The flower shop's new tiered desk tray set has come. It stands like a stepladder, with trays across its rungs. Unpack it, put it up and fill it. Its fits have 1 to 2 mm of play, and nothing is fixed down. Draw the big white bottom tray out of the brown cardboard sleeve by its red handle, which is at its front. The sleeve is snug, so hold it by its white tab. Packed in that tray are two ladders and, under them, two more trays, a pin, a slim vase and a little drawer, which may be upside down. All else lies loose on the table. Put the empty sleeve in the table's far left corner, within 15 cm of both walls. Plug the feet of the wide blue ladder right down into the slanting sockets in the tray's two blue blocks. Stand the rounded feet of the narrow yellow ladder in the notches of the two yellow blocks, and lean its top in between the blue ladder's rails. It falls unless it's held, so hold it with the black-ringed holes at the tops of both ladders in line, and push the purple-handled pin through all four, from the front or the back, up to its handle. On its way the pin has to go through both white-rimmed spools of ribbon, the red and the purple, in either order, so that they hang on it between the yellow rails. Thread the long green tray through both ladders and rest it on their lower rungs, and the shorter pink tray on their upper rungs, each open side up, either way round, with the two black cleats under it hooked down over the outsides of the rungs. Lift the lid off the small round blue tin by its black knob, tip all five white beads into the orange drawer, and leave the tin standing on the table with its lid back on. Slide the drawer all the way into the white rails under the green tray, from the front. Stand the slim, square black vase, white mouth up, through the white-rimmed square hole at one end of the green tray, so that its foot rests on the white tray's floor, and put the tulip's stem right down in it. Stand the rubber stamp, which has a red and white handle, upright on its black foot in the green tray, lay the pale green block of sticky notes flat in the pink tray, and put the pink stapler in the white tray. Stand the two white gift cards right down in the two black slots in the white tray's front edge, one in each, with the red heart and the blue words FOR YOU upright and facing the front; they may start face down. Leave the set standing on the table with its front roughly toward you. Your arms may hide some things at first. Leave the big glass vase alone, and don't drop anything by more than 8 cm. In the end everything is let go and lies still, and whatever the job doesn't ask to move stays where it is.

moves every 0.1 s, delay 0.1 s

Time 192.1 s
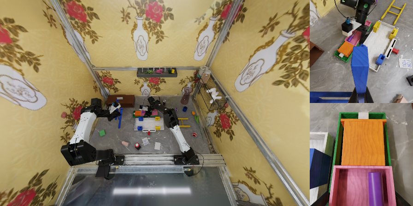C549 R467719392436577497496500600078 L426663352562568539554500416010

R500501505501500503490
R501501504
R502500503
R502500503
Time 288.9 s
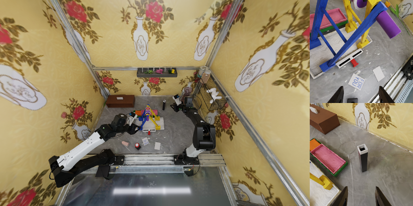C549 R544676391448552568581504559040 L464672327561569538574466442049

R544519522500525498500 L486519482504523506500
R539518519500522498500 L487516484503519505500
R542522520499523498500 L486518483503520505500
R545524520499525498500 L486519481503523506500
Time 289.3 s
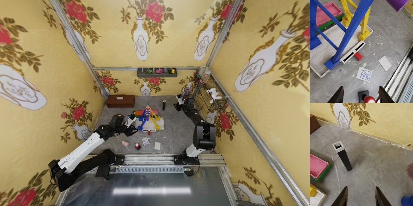C549 R552679395462553575590503543040 L461676325563571530564474428050

R541522518499522498500 L487517483502520505500
R544523518499523498500 L486518483502521505500
R546523519499525498500 L486521481502523505500
R541520517500522498500 L488519482501519505500
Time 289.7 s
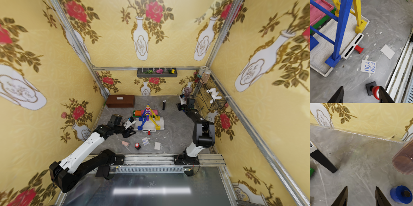C549 R562684399477556580597503526040 L455681323563574523552482417050

R544520517500524497500 L487520480501521505500
R547518519501525497500 L486520479502523505500
R541514517501522497500 L487517482500519504500
R544513519502522497500 L486519480500521504500
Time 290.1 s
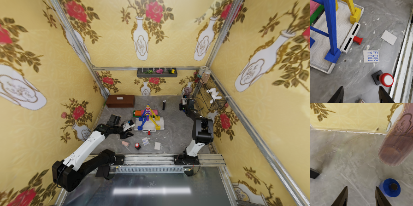C549 R571692403492559580600502508040 L450687321561578516538489408050

R545510521502523497500 L485520479501523505500
R542506521504521497500 L482522478502526506500
R538506518504519497500 L481524476502528506500
R528509512504514497500 L481524475501528506500
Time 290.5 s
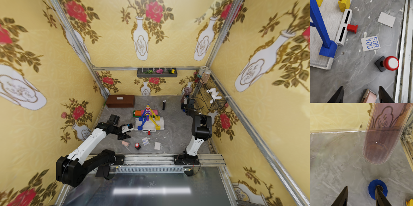C549 R579695407506560580600501492040 L445693319557582507518496402050

R522512509504510498500 L480524475501528506500
R517516506503507498500 L480523475501527507500
R515518504503506498500 L481521476501525507500
R514519501502506498500 L484517478500520506500
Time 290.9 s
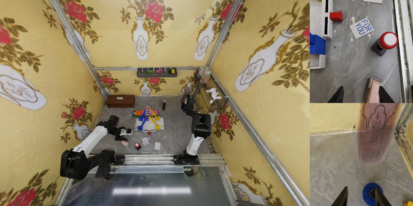C549 R581697409509559580599501489040 L439700316552586498493502400050

R514517499501506498500 L486514479498517504500
R513513499501505498500 L488511480496513503500
R513510500501505498500 L490510480495511503500
R513509499501505498500 L491509480495509503500
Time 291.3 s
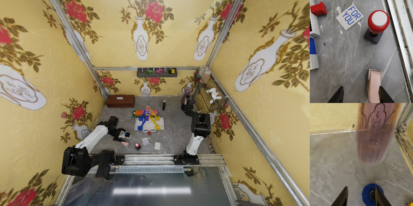C549 R581699409509559581599501488040 L435704315547588495478506403050

R513510499500505498500 L493507480494507502500
R513510499500505498500 L493507480493505502500
R511510498500505499500 L493507480492505502500
R507507498500503499500 L494506480492504501500
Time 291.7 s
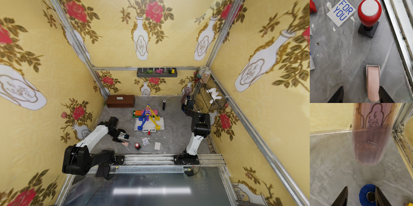C549 R584701409512559580599499485040 L434706314544590493470507405050

R503502500 L495504481492502501500
R501498502 L497502482492501500500
R500498501 L498501482492500500500
L499500483492499499500
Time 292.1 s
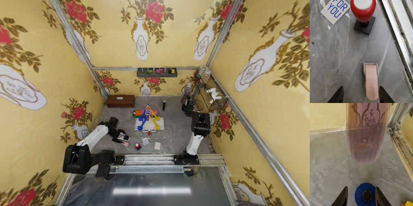C549 R585702409514558580599499484040 L433707314543590492467507406050

L499500483491499499500
L500500484492499499500
L501499488494499499500
L501499492496499499500
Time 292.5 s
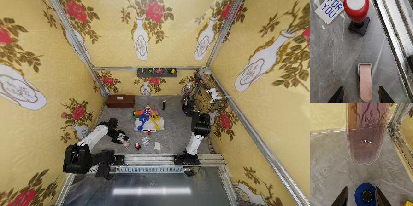C549 R585702409514558580599499484040 L432707310542590487468501405050

L502498497
L502498499
L502499501
L501499501
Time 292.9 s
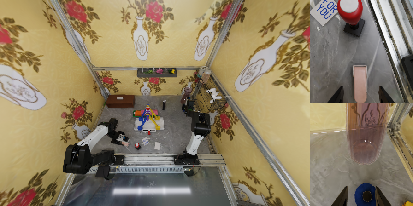C549 R585702409514558580599499484040 L432707309543589485468500405050

hold
hold
hold
R504504500501500500500 L498507505502498500500
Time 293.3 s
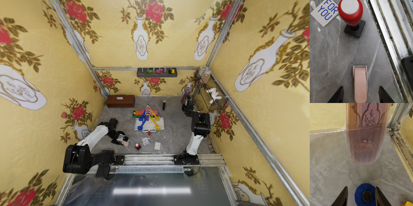C549 R585702409514558580599499484040 L432707309543589485468500405050

R509509500 L496514509503495500500
R509516499 L496519509503496500500
R505520498 L498519508503497500500
R499520498 L499516508503498500500
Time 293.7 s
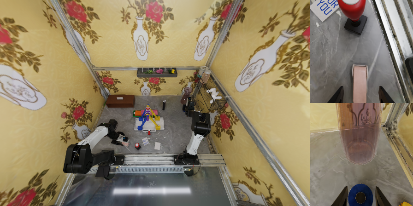C549 R588706408516558580598499481040 L431711309544589487472500404050

R497514500500498500500 L499514507503498500500
R497506502 L499512507
R498501502 L500511505501499500500
R498500502 L500510504
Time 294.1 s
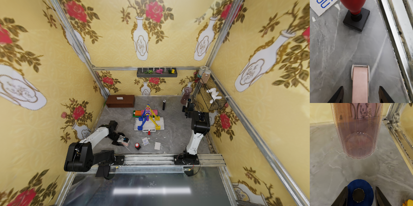C549 R588709408516559579598499481040 L431715310544589489473501404050

R497500502 L500510503500500500500
R497500501 L500510502
R497501501 L500507502
R498501501 L500504503
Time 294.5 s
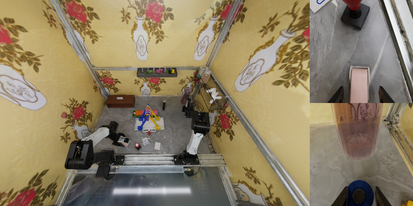C549 R588709408515558580598499482040 L431717309544589488473500404050

R498502500 L500502504
R498502499 L500502503
R499501499 L500502503
L500502503
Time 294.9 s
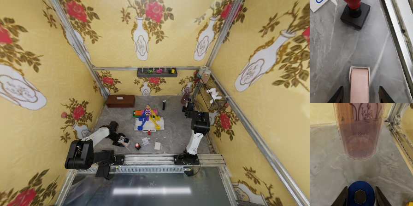C549 R587709408515558580598499483040 L431718309544589488473501404050

L500502502
hold
hold
hold
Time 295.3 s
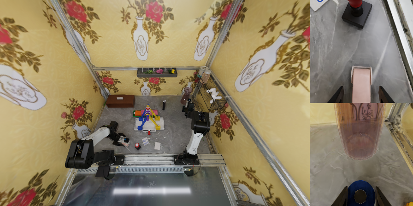C549 R587709408515558580599499483040 L431718310544589489473502404050

hold
hold
R500500500500500500460 L500500499499500500460
R500500500500500500460 L500500499499500500460
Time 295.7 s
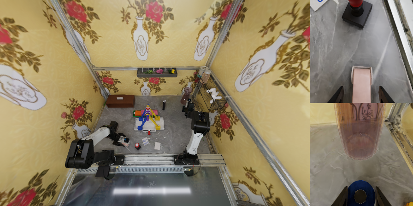C549 R587709408514558580599499483017 L431718310544589489473501404030

R500500500500500500484 L500500500499500500470
R500500500500500500486 L500500500500500501477
R500500500500500500486 L500500500500500501477
R500500500500500500486 L499499500500500501477
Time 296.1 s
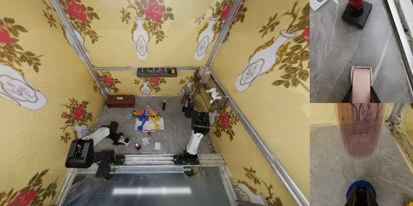C549 R587709408514558580599499483015 L431718310544589489473501404023

R500493499501500500490 L499491497499499501490
R500486498503500500490 L499482494498499501490
R500477498504500499490 L500471497499500500490
R499467498504500499490 L501463503501500500490
R498460501505500499490 L504466511501498499490
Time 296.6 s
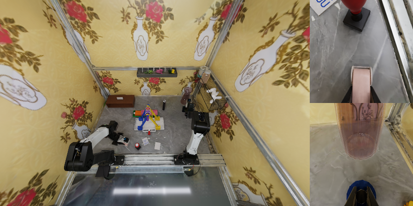C549 R587707407514558580599499483015 L431710311544589490474502403023

R496457503505500499490 L506472516500496498490
R492466505505499499490 L510480524499494497490
R487475506504498499490 L515484533498493496490
R486480506503498500490 L515488530499494496490
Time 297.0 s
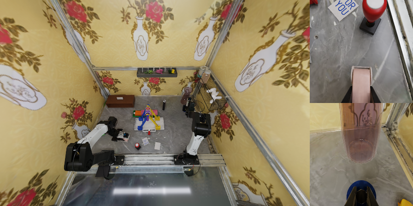C549 R586702407514556581599499484015 L433705317546588491479501402023

R480485506503497500490 L516489536501493495490
R475489507503496500490 L516489540502492495490
R470491508503495500490 L519488546502492494490
R467499507502494500490 L520488549503492494490
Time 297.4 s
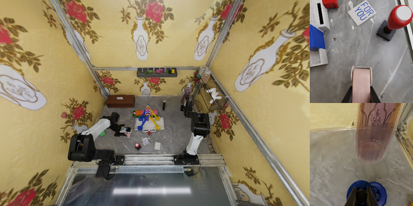C549 R578703408509557582600499490015 L436704328549587492486499401023

R467507506502495500490 L521489549503492494490
R468514506501495500490 L522490550503492494490
R473518504500496500490 L523492550503492494490
R479516504501497500490 L523493550503492494490
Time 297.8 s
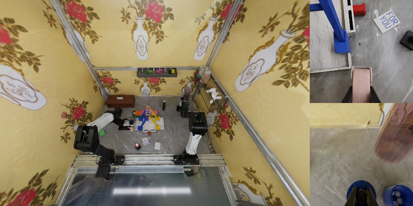C549 R566707409501558581600499499015 L441703342552585496494499400023

R485510505502499500490 L523494547503492494490
R491513505 L524496546503493494490
R494518504502500500490 L525497545504493495490
R498521502 L527502537504495495490
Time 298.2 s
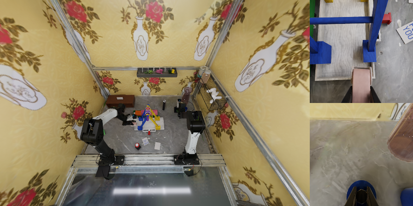C549 R562714410499559581600499502016 L447704354555584499501498400023

R500520501501502501490 L528505528504496496490
R500509503 L527508517504498496490
R500499505503502500490 L525508512504500497490
R500499502 L518504509504500497490
